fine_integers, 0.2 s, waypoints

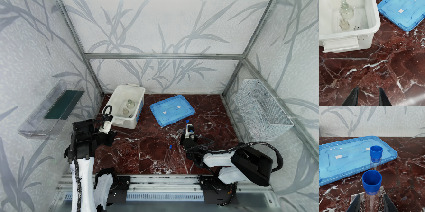R 284 -146 116, 97 -1 -25, -1 -100 1, 29. L 196 283 252, 67 -24 -70, -34 -94 -1, 26. Camera -144 33 884, 64 0 -77, 0 -100 0
28388,-14643,11599,24781,-72,19145,2940,19597,28336,25159,27480,-4924,11461,2636

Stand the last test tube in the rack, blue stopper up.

25630,-14358,13085,24826,-95,19109,3038,19597,28287,25168,27495,-4833,11314,2638
